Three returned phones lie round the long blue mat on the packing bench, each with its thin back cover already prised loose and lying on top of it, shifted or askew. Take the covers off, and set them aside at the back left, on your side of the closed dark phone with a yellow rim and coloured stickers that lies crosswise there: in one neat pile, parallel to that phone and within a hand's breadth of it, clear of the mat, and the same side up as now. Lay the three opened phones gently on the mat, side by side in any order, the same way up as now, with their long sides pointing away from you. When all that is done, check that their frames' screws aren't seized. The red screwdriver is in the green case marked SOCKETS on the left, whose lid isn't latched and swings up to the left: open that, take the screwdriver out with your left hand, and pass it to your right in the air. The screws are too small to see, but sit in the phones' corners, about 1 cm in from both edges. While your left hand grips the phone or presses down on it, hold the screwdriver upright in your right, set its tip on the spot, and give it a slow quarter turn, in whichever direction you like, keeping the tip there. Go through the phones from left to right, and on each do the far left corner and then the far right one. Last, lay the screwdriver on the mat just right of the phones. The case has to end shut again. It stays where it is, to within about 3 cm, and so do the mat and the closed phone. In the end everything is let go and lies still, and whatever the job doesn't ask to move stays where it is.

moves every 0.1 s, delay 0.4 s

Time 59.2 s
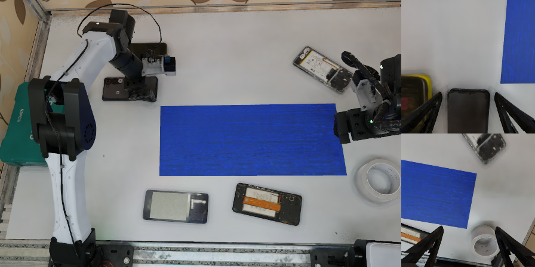C569 R575684321496597524599500514092 L451708369535594500500500400093

hold
hold
hold
R498501509502497501500 L499497499
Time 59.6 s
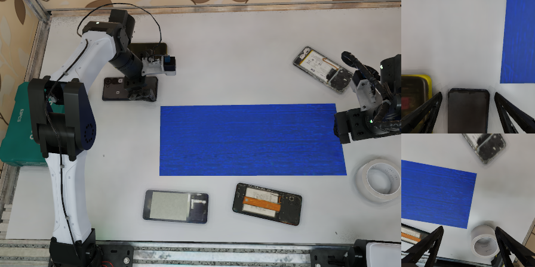C569 R575684321496597524599500514092 L451708369535594500500500400093

R497502517504495501500 L499494498499500501500
R494506536505487502500 L499490496
R491508552507480504500 L499486496498500501500
R488510567509471506500 L495483498499497501500
R487512573510464507500 L491479502501494502500
R487511575511461507500 L479479494500484504500
R488510574511460507500 L466478486497474506500
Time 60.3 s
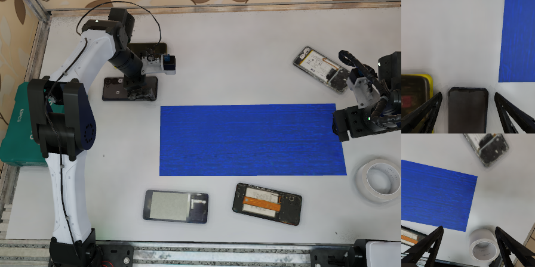C569 R575687326495597524598500520092 L451706368535594499500499400093

R489510568510465507500 L454481478495465508495
R490510561508470506500 L450486477494460509495
R490511548505477505500 L451494478493458510492
R490512538503483504500 L454499479492457510492
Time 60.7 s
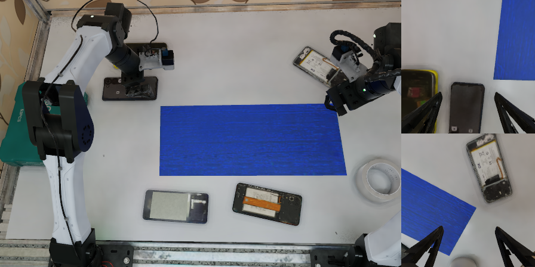C569 R574692348483595526588503548092 L449700367534594501507499400093

R491513528501488504500 L456503480492456510492
R492514523500492504500 L456505478491456511492
R492515512499495504500 L456505477492456511492
R491516503498497504500 L455505477492456511492
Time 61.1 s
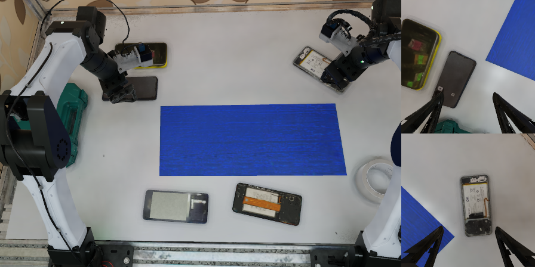C569 R574695371474592530572498569092 L436693360527596506543494410085

R491512498497497504500 L454505475492457511492
R492509498498498504500 L453505475492458511492
R493509498498498504500 L454505473492463510492
R493507498498498504500 L456506472492467509492
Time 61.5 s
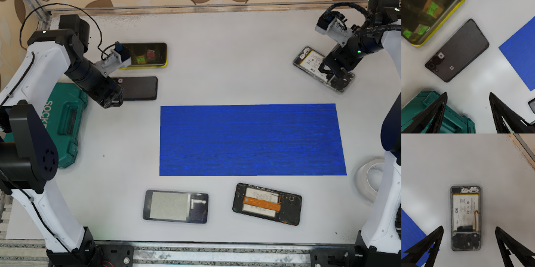C569 R574699379472591531568496574092 L424693353516598506576492435073

R493507498498498504500 L460505473494475508492
R492506498498498503500 L464505475495481507492
R494506499499498503500 L472505480496488505492
R496502499 L478505484497493504492
